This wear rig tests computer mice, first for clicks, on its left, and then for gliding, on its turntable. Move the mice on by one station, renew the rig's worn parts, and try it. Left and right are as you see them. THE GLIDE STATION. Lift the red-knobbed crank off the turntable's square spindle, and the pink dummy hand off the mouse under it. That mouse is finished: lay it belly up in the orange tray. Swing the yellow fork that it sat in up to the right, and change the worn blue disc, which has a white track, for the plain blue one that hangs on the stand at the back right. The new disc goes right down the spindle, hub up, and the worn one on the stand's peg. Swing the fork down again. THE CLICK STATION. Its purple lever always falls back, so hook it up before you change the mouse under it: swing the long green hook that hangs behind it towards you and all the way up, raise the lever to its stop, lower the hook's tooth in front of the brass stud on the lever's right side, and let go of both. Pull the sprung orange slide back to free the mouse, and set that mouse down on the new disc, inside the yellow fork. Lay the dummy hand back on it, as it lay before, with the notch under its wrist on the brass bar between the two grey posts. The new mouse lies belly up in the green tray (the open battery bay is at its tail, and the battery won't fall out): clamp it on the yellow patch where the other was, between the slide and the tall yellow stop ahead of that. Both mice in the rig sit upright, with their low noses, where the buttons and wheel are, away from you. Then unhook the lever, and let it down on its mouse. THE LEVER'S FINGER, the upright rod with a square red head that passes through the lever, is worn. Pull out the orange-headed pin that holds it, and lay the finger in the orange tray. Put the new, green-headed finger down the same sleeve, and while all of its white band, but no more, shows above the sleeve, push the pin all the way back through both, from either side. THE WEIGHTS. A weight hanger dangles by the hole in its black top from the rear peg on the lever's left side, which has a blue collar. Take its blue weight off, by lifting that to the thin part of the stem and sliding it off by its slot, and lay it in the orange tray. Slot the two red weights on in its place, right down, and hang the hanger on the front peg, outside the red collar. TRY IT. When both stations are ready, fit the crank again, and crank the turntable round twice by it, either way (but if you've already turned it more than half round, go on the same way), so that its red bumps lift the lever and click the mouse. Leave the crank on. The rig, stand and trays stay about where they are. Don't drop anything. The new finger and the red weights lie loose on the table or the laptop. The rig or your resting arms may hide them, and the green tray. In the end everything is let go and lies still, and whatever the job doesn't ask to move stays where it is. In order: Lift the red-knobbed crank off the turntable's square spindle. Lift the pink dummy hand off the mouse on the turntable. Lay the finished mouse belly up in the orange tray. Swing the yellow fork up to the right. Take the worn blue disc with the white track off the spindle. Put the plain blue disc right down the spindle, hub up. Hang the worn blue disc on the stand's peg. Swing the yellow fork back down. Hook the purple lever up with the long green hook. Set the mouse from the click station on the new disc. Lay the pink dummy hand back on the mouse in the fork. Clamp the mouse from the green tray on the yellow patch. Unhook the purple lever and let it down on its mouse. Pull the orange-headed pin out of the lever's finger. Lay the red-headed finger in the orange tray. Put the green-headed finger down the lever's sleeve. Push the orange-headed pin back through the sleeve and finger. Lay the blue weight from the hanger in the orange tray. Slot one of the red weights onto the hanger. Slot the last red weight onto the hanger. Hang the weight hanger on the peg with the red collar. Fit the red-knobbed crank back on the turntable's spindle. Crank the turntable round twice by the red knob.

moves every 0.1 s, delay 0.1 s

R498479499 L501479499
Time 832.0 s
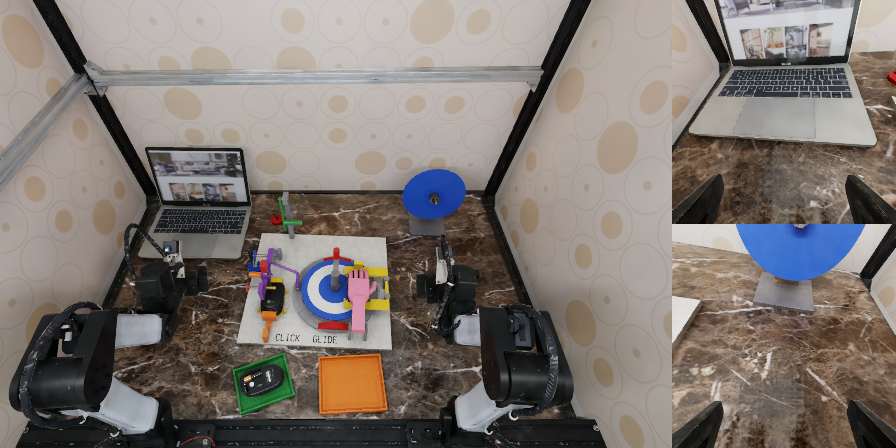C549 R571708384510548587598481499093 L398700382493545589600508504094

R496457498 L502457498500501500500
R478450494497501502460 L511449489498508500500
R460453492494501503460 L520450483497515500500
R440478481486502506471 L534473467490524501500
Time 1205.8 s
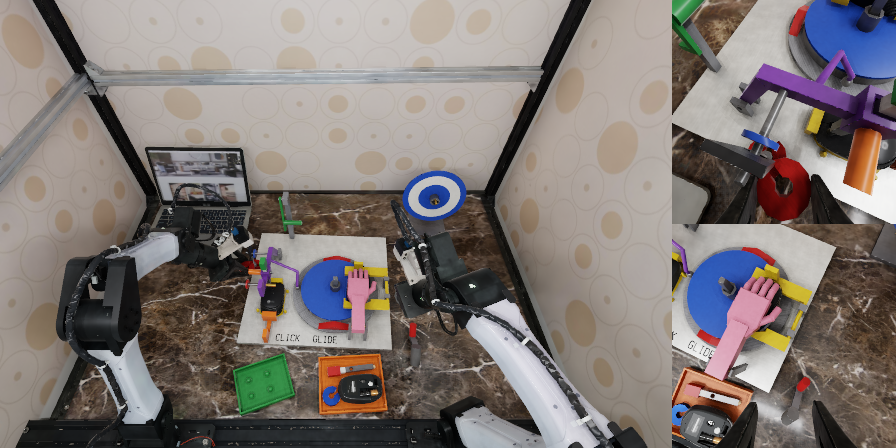C549 R539676347482586548592498539042 L437702384568572516529494405041

L504500509
L504502507
L504502507
L504501508500502500500
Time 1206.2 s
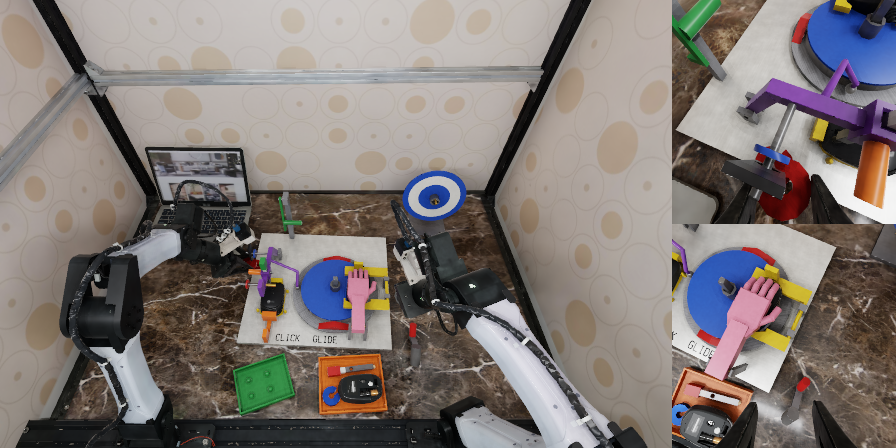C549 R539676347482586548592498539042 L439701386568571516528495404041

L504501509
L504502508
L504503507
L503503505
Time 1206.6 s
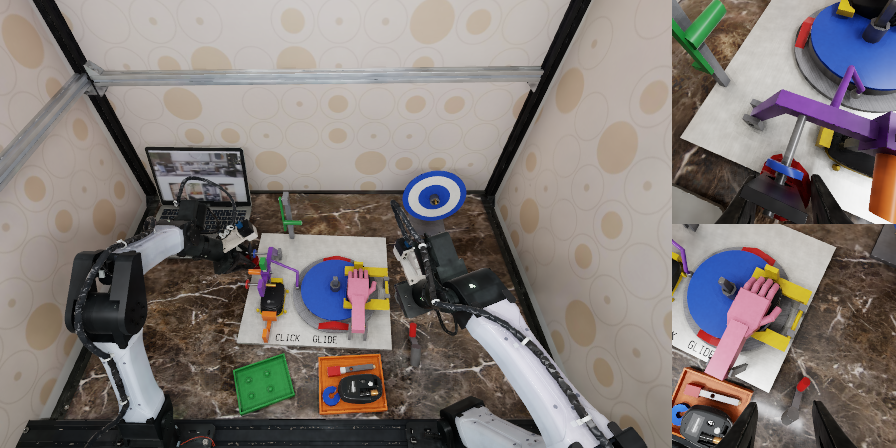C549 R539676347482586548592498539042 L440701389569571516527496404041

L502502504
L500502502
L500502502
L500502502
L500502502
L500502502
L500502502
L500502502
L500502502
L500502502
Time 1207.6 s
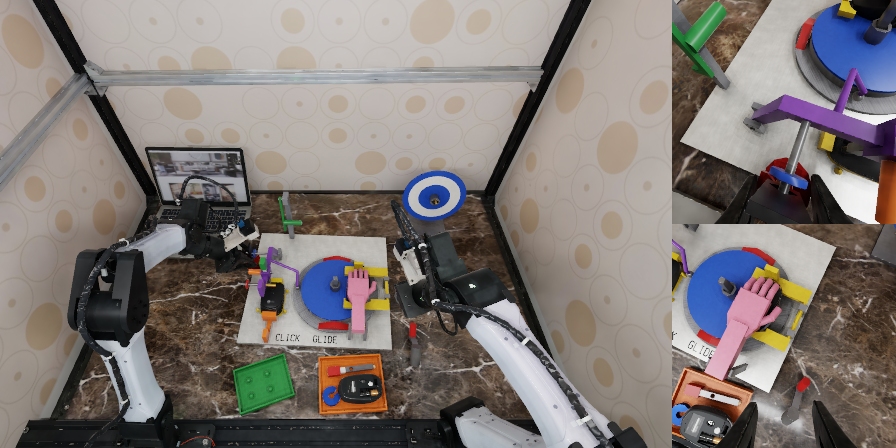C549 R539676347482586548592498539042 L441701390569571515527495404041

L500502501
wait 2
L500506501
L500511501
L500516501
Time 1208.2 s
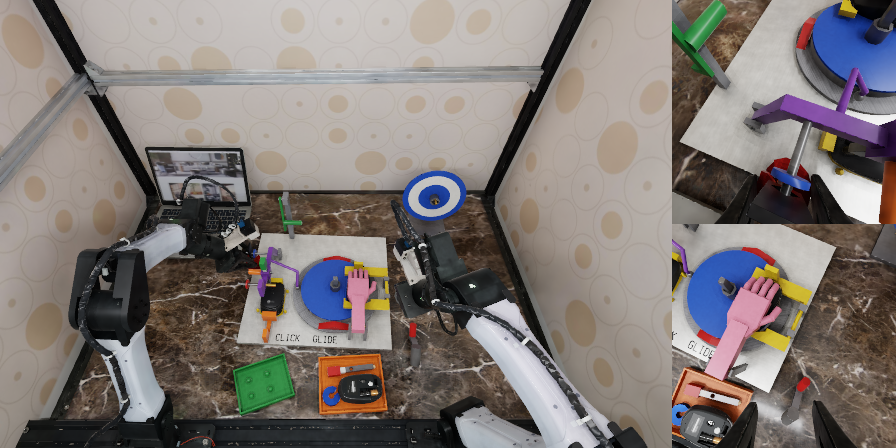C549 R539676347482586548592498539042 L441702390569571515526495404041

L500518501
L499515500
L499512498
L499508498501499501516
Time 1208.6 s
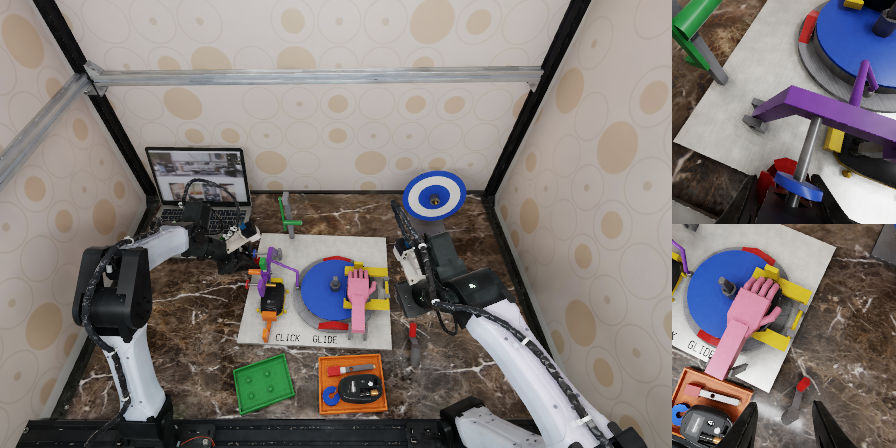C549 R539676347482586548592498539042 L441705391569571515526495404041

L499507498500499501516
L499506497500500501511
L499505498
L499505498
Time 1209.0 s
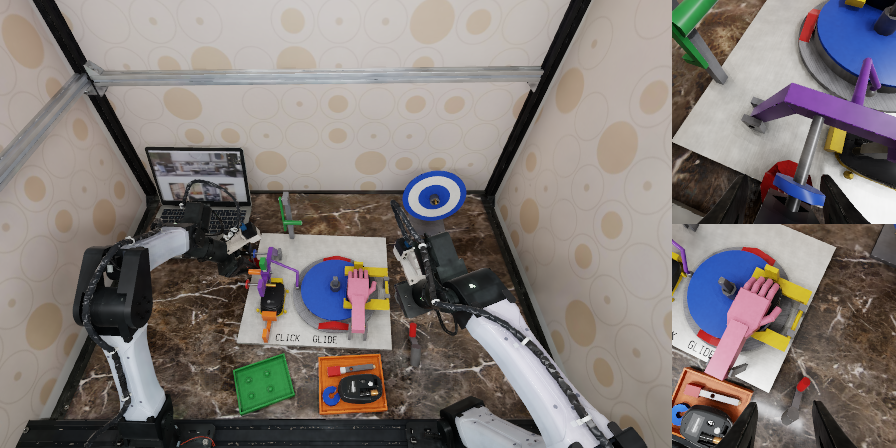C549 R539676347482586548592498539042 L441706391569571515527495404056

L499505498
L488502494
L478499491
L469494487
L462489484
L468475484499497501495
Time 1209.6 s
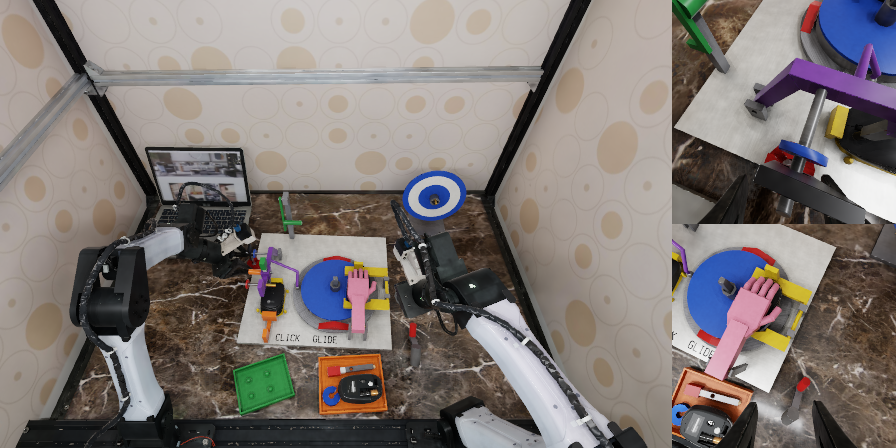C549 R539676347482586548592498539042 L435706389568571515528494404056

L477461485499494502495
L492446490498487504490
L500439495496481506490
L503438500493474508490
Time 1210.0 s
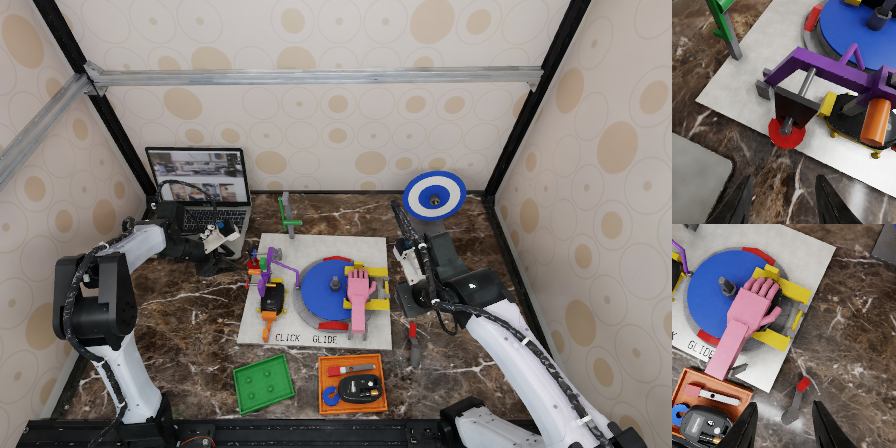C549 R539676347482586548592498539042 L429697386567572518535491407046

L505440502491471509491
L503446502488465510494
L501450501486461511500
L500460500484456512500
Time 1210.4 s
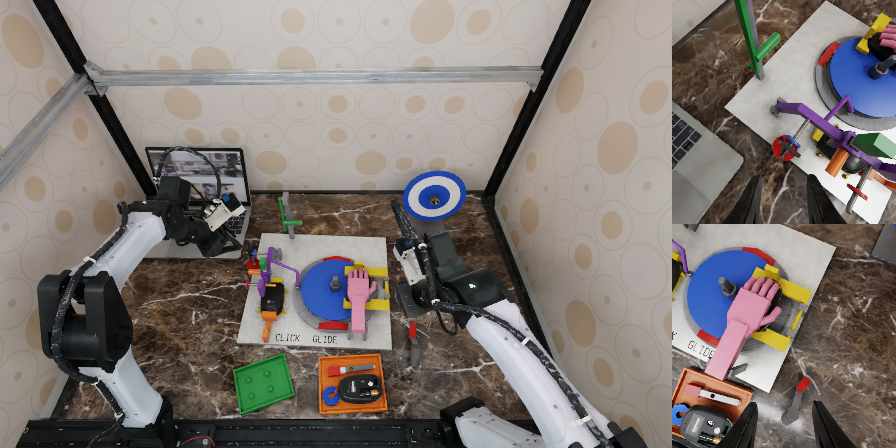C549 R539676347482586548592498539042 L435679387556578527556488418035

L499468500484453512500
L496484499484451513500
L493499501483450514500
L490514502482452514500
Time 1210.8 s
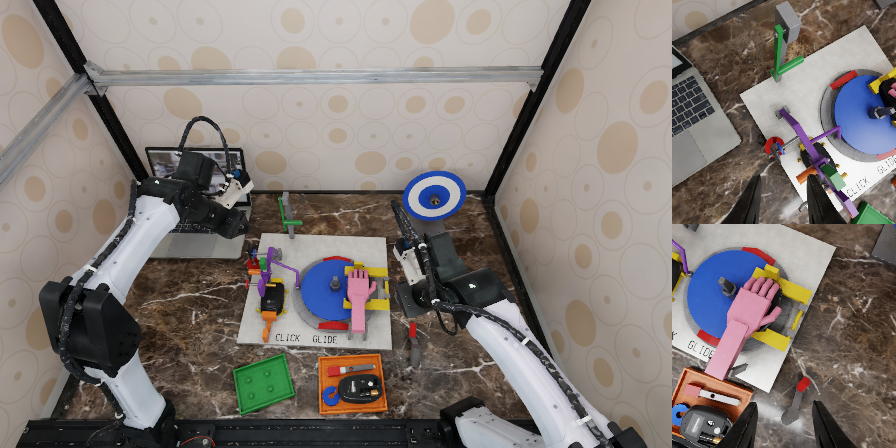C549 R539676347482586548592498539042 L442666388538586534582485445035

L489520502483455514500
L486524500489464512500
L484526499493472511500
L482531499497482509500
